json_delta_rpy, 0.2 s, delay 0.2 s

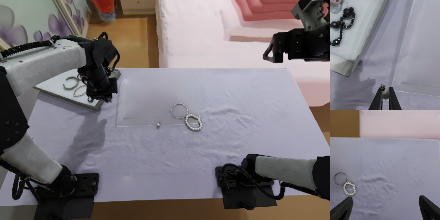R 281 -356 309, 50 -2 -87, 0 -100 2, 94. L 299 187 72, -4 1 -100, 13 -99 -2, 9. Camera -32 -6 617, 45 -5 -89, -5 -100 3

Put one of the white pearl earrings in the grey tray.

{"left": {"position": {"x": 31.0, "y": 40.1, "z": -10.0}, "rotation": {"roll": -0.2, "pitch": -0.9, "yaw": 9.9}, "grip": 0.00}}
